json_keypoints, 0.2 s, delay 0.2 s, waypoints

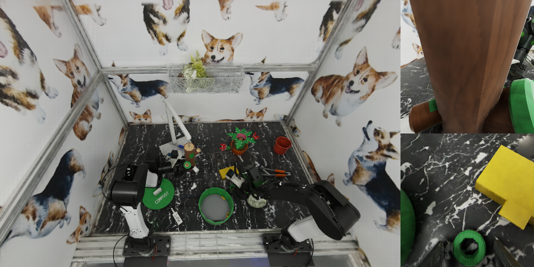R 252 -109 15, 35 46 -82, 79 -62 -1, 58. L 340 119 134, 23 -97 -7, -97 -23 0, 51. Camera -129 70 893, 66 -1 -75, -2 -100 -1
{"right": {"points": [209.6, -164.1, 113.7, 220.8, -85.4, 15.7, 282.3, -133.5, 15.3]}, "left": {"points": [312.0, 235.6, 142.1, 305.2, 110.9, 134.3, 373.9, 127.2, 134.2]}}

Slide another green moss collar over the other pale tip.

{"right": {"points": [212.8, -163.4, 110.7, 223.8, -85.0, 12.2, 286.2, -133.4, 12.3]}, "left": {"points": [310.8, 235.3, 143.7, 309.4, 111.7, 134.4, 369.1, 126.4, 134.1]}}
